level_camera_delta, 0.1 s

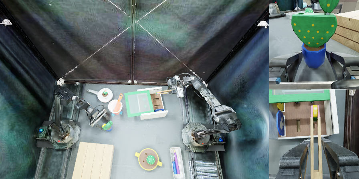R 254 1057 492, -62 79 -1, -9 -6 99, 19. L -171 1190 270, 73 20 -65, -67 1 -75, 52. Camera 1220, 2 90 43, 100 -2 0

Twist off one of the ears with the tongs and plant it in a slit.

R500532501493498504488 L500500500500500500489
